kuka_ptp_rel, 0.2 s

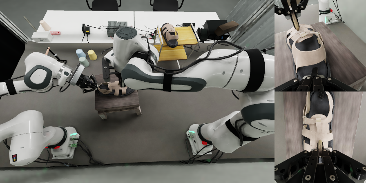R joints 37 13 28 -95 -2 115 -34, 287 73 345, -1 16 -99, 99 16 1, 5. L joints -76 -52 51 -162 -18 141 87, 270 215 304, -20 -76 -62, -96 27 -2, 1. Camera -22 -8 932, 40 -3 -92, -2 -100 2

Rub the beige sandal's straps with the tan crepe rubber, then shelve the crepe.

R: PTP_REL {A1 -0.39, A2 -0.70, A3 -0.04, A4 -0.90, A5 0.41, A6 0.24, A7 -0.50}
R: GRIP(0.0)
L: PTP_REL {A1 0.03, A2 0.03, A3 -0.04, A4 0.02, A5 0.02, A6 -0.04, A7 -0.05}
L: GRIP(0.2)
